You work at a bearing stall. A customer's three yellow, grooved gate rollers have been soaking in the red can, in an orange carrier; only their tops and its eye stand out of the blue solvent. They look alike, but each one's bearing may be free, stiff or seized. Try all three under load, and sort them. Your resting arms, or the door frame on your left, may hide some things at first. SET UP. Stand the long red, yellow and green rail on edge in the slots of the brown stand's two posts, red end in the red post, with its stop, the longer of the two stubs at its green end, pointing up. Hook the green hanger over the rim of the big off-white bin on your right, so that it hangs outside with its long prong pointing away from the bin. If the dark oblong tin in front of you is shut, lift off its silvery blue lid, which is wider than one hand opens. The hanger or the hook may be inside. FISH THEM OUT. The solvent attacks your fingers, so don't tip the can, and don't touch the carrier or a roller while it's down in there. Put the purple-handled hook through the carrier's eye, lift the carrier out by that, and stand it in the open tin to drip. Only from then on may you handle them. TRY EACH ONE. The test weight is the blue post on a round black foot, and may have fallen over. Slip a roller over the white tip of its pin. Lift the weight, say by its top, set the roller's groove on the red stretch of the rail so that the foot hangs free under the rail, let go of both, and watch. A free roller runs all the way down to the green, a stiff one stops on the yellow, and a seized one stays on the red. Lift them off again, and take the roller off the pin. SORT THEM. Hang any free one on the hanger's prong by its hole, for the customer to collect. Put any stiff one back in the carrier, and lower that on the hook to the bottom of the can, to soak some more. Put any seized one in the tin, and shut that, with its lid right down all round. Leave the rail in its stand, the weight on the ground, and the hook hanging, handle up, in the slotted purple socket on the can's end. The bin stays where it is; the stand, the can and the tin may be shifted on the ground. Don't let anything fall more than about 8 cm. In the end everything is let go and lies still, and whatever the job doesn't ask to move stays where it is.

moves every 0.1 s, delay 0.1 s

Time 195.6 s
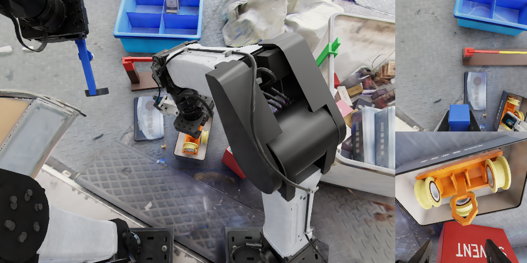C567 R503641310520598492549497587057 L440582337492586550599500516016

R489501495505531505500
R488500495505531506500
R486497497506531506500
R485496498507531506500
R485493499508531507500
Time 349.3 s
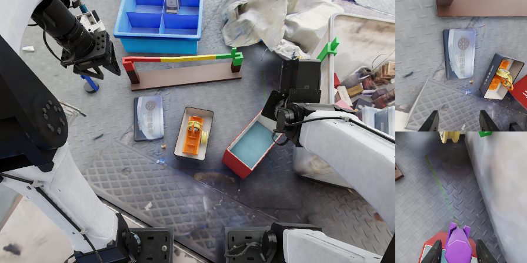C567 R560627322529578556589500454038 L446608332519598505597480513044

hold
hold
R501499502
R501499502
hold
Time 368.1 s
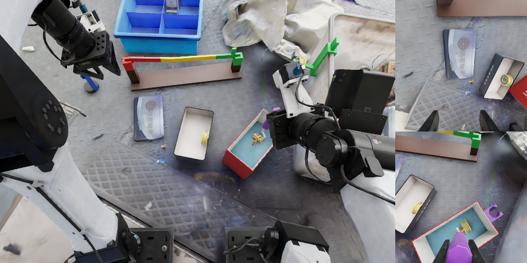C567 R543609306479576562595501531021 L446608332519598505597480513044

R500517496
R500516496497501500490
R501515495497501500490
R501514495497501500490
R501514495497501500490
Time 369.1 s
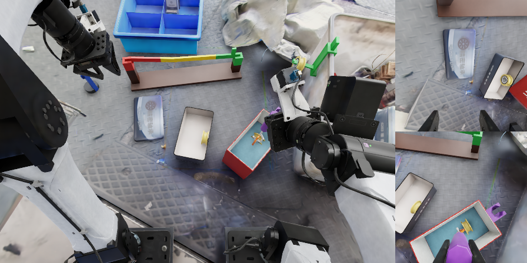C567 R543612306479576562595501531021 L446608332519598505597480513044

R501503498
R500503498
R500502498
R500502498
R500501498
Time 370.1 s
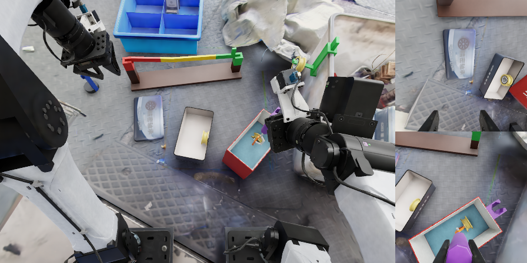C567 R544613305480578560596501530021 L446608332519598505597480513044

R503503497498501498490
R506507493496503496490
R508508492495504495490
R509508492495504495490
R506504495497502497490
R503501499499501499490
hold
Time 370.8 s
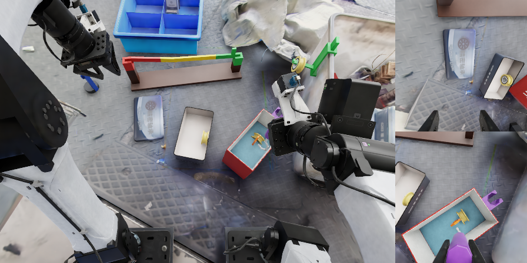C567 R546615303485581557596499526021 L446608332519598505597480513044

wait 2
R501499501
R501488499502500499490
R500476498
R500469500
R501464503502500499490
R501476502
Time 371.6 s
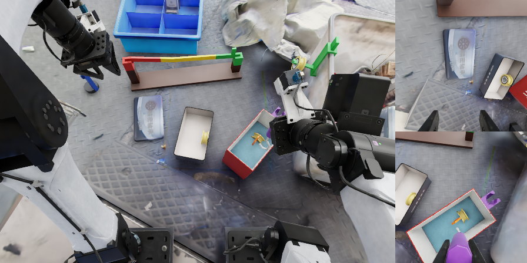C567 R546610302485581558596499526021 L446608332519598505597480513044

R501488499
R500496498
R501496499
R501495501
R501494502
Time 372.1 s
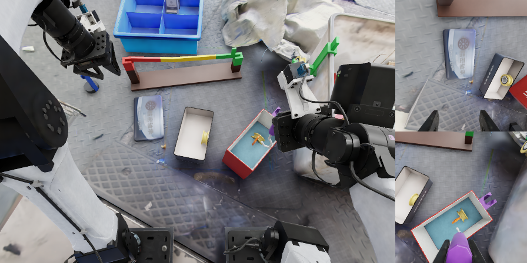C567 R546607302485581557596499526021 L446608332519598505597480513044

R501494503
R501494503
R501497502
hold
hold
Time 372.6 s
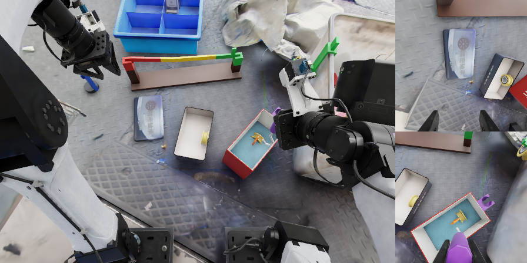C567 R546606303486581558597498526021 L446608332519598505597480513044

hold
R502486498498501500490
R503473495497503499490
R508469509499507499490
R513477520500511500490
R516488528499515501490
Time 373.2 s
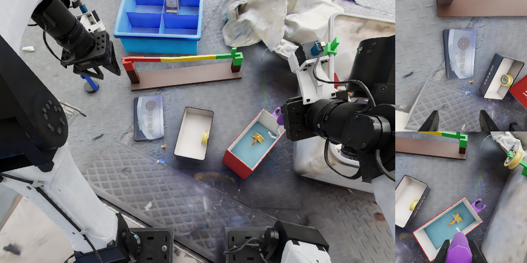C567 R548595306490579560598496522021 L446608332519598505597480513044

R514495525499513501490
R515492530502514500490
R517485535505515500490
R519482544506517500490
R516487538505515500490
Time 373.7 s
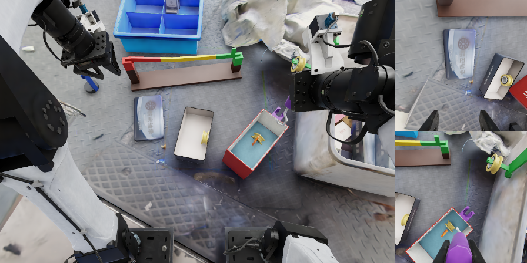C567 R554593318499582558600497505021 L446608332519598505597480513044

R517490537505516500490
R519491537505517500490
R521491543505519500490
R516493534505515500490
R516500529505518500490
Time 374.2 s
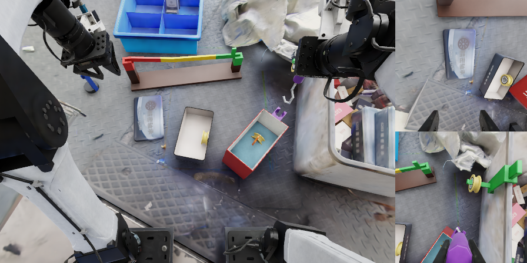C567 R560592332510581558599498486021 L446608332519598505597480513044

R517506526506522500490
R517519521505525500490
R517531513504526499490
R514529505503523499490
R512535497503522499490
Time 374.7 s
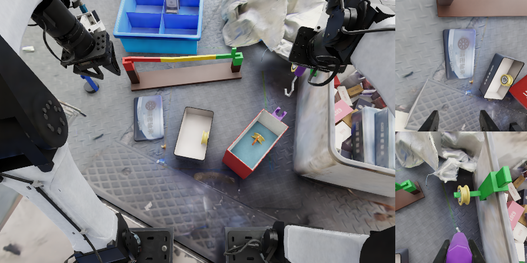C567 R564598337522580556594498465021 L446608332519598505597480513044

R511538494504523499490
R510539492504521499490
R510540490505523499490
R510539489508525499490
R508528491508521499490
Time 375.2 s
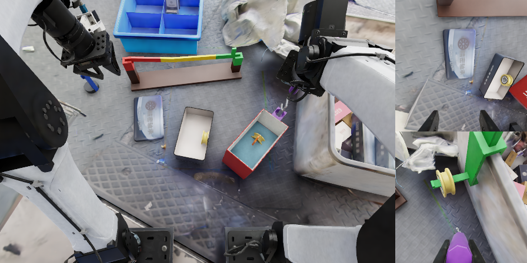C567 R566613333535580549583498444021 L446608332519598505597480513044

R504520492507515499490
R501512493506509498490
R499509493504506498490
R500507493503504498490
R502501496503503498490
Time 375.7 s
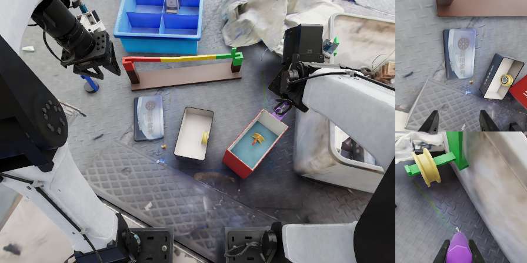C567 R565621330541578547575501434021 L446608332519598505597480513044

R503500497502503498490
R503500497502503498490
R503500496502502498490
R499493493504502498490
R495487490506502498490
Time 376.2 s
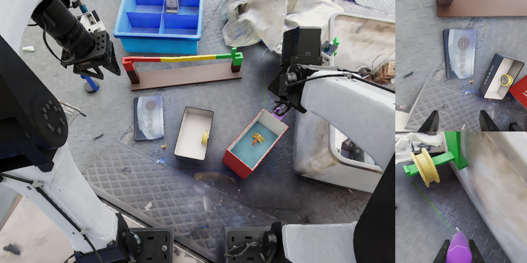C567 R565622329542577548574502432021 L446608332519598505597480513044

R492487490506502498490
R492492490505502499490
R493502489
R494507488
R496504492
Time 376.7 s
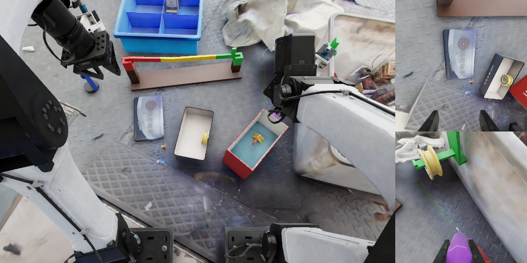C567 R562620326543575551574504432021 L446608332519598505597480513044

R497503494500501500490
R497503495
R496505494
R495506493499500500490
R495505494
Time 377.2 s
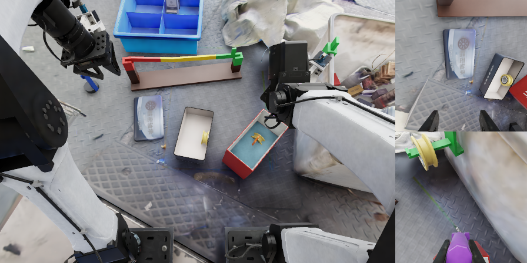C567 R561622323544575550573503432021 L446608332519598505597480513044

R497502496
R498501497
hold
hold
hold
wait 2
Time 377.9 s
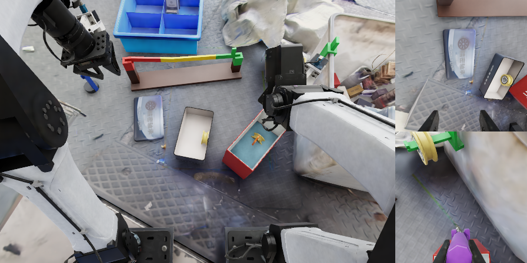C567 R560623323544575550573503432021 L446608332519598505597480513044

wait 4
R500504499498500500490
R501507498
R501510498496500500490
R501513497495500500490
R501514498495500500490
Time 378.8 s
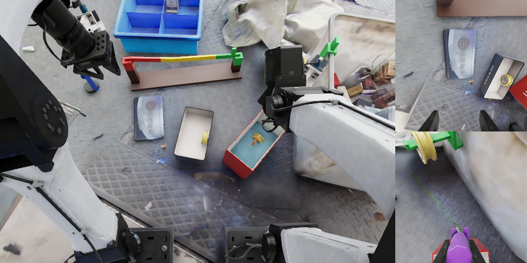C567 R560623322544575549573503431021 L446608332519598505597480513044

R501514498495500500490
R501512498496500500490
R501510498496500500490
R501510498496500500490
R501510498496500500490
R501510498496500500490
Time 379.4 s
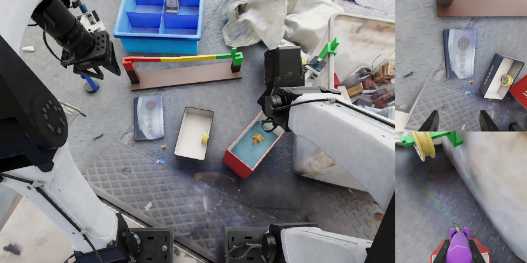C567 R560624322544576548573502431021 L446608332519598505597480513044

R500508498496500500490
R500505497
R500502497
R500502497
R500501498
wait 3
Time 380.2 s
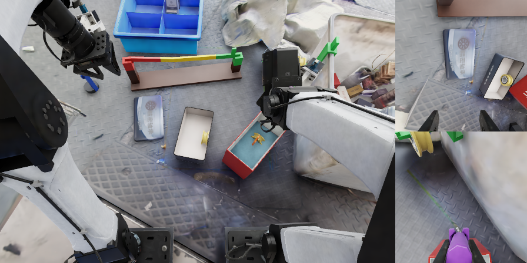C567 R560626322544576547573500431021 L446608332519598505597480513044

hold
hold
hold
hold
R499501499
R499501499
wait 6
R500501499500500501523 L512509500501502503500
R500501499500500501523 L524518500502505506500
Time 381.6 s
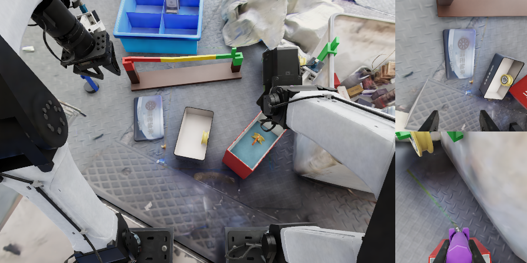C567 R560626322544578546573499431025 L446609332519598505597480513044

R500500500501500500517 L525519499503506506500
R501496506504500499500 L529515500505506507500
R502495507505500499500 L525513500507505507500
R502495507505501499500 L523513499507504507500
R498483498505500499500 L524515498506505506500
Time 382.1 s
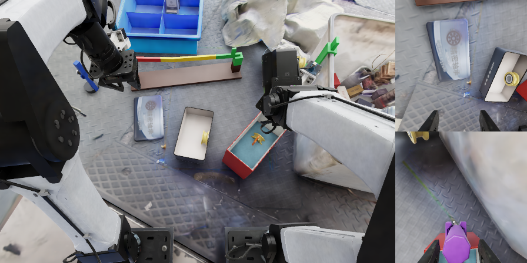C567 R559627320542579544573498432042 L457619328515599501599485504044

R495472488505501499500 L525516498506505506500
R494461479505501499500 L526517496505505506500
R495467480503502498500 L519510499506503505500
R503482473499502498500 L520510498506503505500
R511494466495503498500 L522512495506503505500
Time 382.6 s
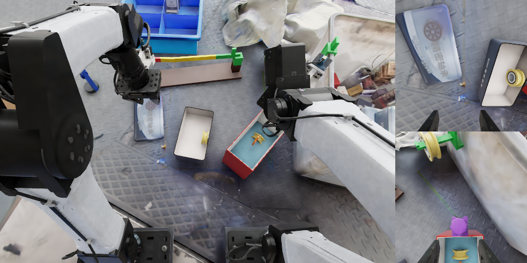C567 R557617317541575551574504433042 L469628324510600500599490494044

R514496461494502498500 L526516491505504506500
R511495473495502499500 L529521489503505506486
R507496487496501499500 L525522490503504506486
R503499497496500499500 L519521493503503505492
R502498501497500499500 L514519495502502505500
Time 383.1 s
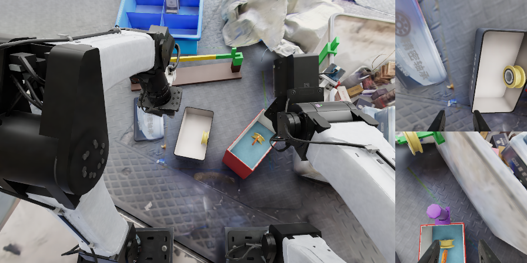C567 R560615308543577547573501432042 L481637317504600500599496485031

R502496503 L510516497502501504500
R502494503 L508516498501500503500
R502494503 L506518496
R502494502 L505518495500500503500
R502494502 L505517495
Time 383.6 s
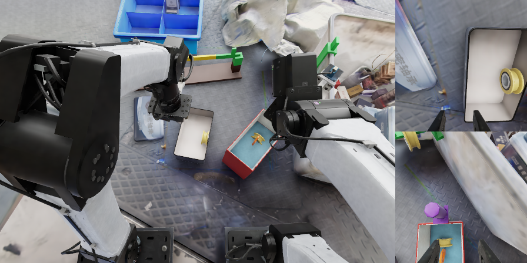C567 R560615309543578546573500432042 L485641316502600501599498483030

R502495502 L504515496
R501498501 L504515497500500502500
L503515497
L503514496499501502500
L502512496
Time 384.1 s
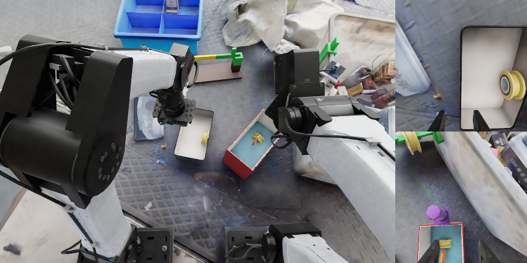C567 R560614309543577546573500432042 L487644315502600502598498482030

L500509497
L499508497
L499507497
L499507496
L499508496
L499507496
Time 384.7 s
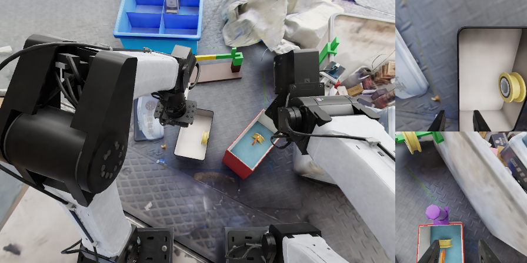C567 R560614309543578546573500432042 L487645315502600502598499481030

L499504498
hold
hold
hold
hold
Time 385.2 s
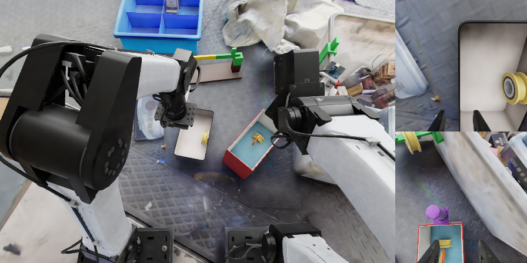C567 R560614309544577546573500431042 L487646314500600501598500482030

L501512503
L501524507
L501528507
L501525507501500500500
L501515505503500499500
L499510501503500499500
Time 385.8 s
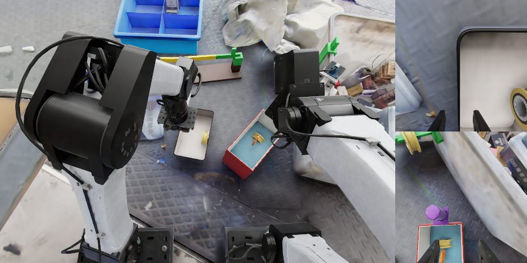C567 R560614309544577546573499431042 L487655316500600500598500482030

L499506498
L499503499
hold
L500499502
L500499501501499500470
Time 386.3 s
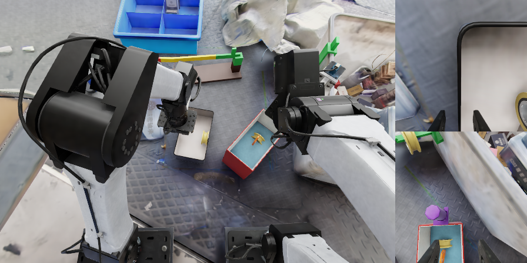C567 R560614309544577546573499431042 L487657315500600502598500482030

L499499500501500500470
L499499500500500500489
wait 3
L502498507500496500499
L503498515499491500499
L505498522500487500499
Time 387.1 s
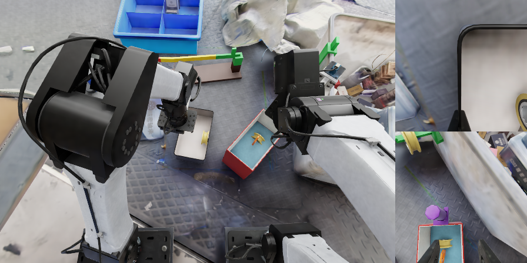C567 R560614309544577546573499431042 L487657316499600502599501484002

L506498527500485499499
L506498524500485499499
L506498522500485499499
L505497522500485499499
L506497523500485499499
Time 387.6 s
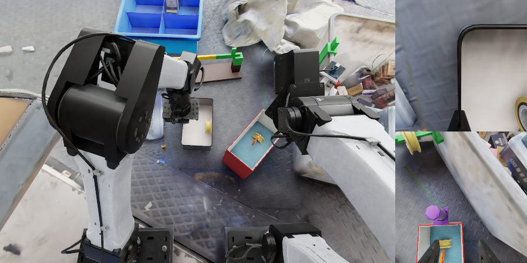C567 R560614309544577546573500431042 L489657325499600503600501500002

L505497519500489499499
L503498513500492499499
L501498506499495499499
L500499504499497499499
L501499505
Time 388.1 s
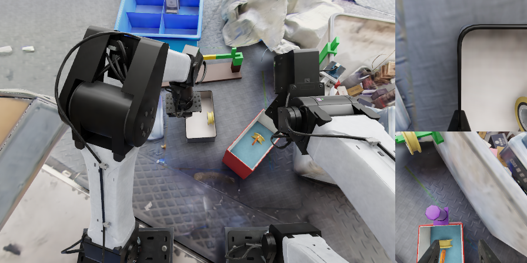C567 R560614309544577546573500431042 L490657328499600503600501508002

L501498507
L501498507500498499529
L501498506500499499529
L500500503500499499520
L499503497
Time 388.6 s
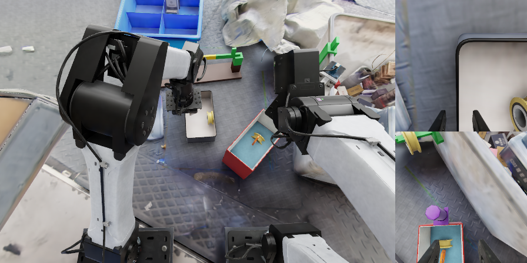C567 R560614309544577546573500431042 L491655331499600504600500509030

L499504496
L499503496
R486503503497496502500 L499503496
R471506506495492504500 L499502497
R459509507492489506500 L500501498
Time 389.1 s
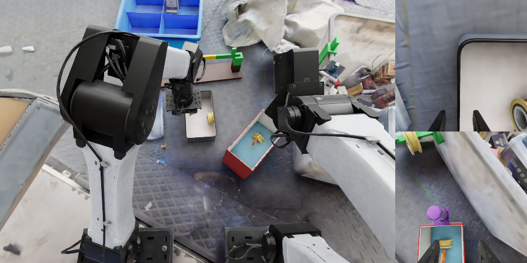C567 R559614310543578546574499433042 L490656330500600503600500510030

R463511502492491506500 L499501498
R465514501491492507500 L499487496
R464517502490492507500 L498473495501500500500
R458519506489490508500 L498458495502500499500
R465516503491492507500 L499456499504500499500
